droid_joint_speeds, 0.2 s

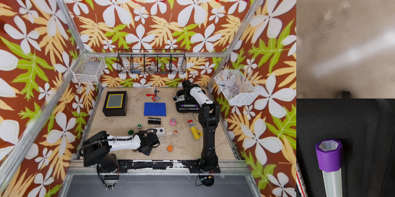R joints 7 133 119 -64 11 -81, 502 -274 70, 23 -16 -96, 97 -3 23, 35. L joints -67 85 43 -42 -4 -40, 106 90 14, 9 -5 -99, -45 -89 1, 28. Camera -125 60 896, 63 1 -78, 0 -100 -1

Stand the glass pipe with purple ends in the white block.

[0.00, 0.00, -0.01, 0.01, -0.01, 0.00, 0.62, 0.00, 0.00, 0.00, 0.00, 0.00, 0.00, 0.70]
